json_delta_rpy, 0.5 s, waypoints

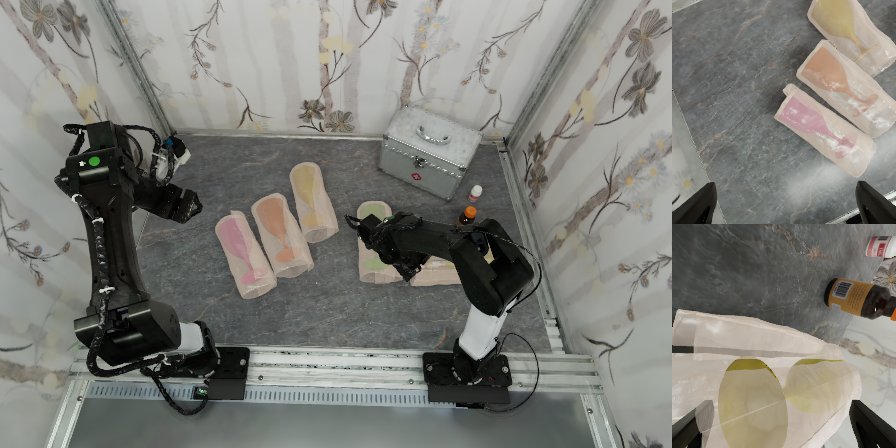R 267 -233 72, 32 -65 -69, 44 -55 71, 89. L 269 341 290, 44 -21 -87, -41 -91 1, 94. Camera -190 9 951, 53 0 -85, 2 -100 1

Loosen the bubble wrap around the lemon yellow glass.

{"right": {"position": {"x": -4.2, "y": 10.0, "z": 9.9}, "rotation": {"roll": -5.4, "pitch": -5.6, "yaw": 0.1}, "grip": 0.31}, "left": {"position": {"x": 0.0, "y": -0.5, "z": -0.8}, "rotation": {"roll": 0.0, "pitch": 0.3, "yaw": 0.0}}}
